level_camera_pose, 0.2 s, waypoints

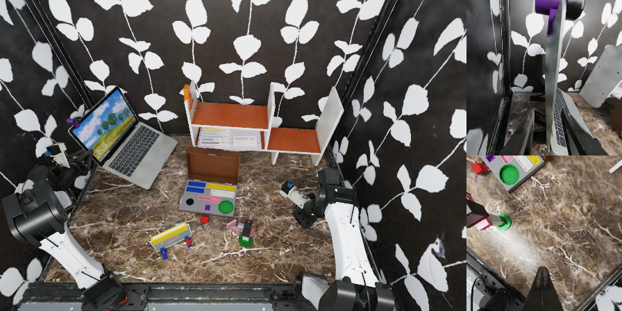R 221 730 356, -29 91 29, 71 0 70, 0. L -567 696 597, 27 -5 96, 93 -23 -27, 41. Camera 882, 1 76 65, 100 -2 0
R555682339471591529571500570000 L358674399527495596593477473041

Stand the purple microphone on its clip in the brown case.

L359672402530494595593479470040
